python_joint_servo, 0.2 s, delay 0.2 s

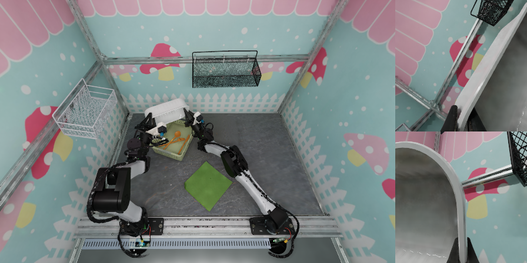R joints 35 170 134 77 -6 2, 559 111 220, 55 52 65, 66 -75 5, 5. L joints -1 89 36 75 10 61, 433 271 302, 91 -18 36, 24 -48 -84, 12. Camera -123 44 884, 62 0 -79, 0 -100 0
right.servo_j([0.613, 2.960, 2.342, 1.340, -0.112, 0.030])
right.gripper.move(0.005)
left.servo_j([-0.014, 1.553, 0.622, 1.317, 0.173, 1.058])
left.gripper.move(0.012)

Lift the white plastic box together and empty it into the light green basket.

right.servo_j([0.604, 2.971, 2.345, 1.381, -0.158, 0.016])
right.gripper.move(0.000)
left.servo_j([-0.027, 1.575, 0.602, 1.417, 0.167, 1.073])
left.gripper.move(0.000)
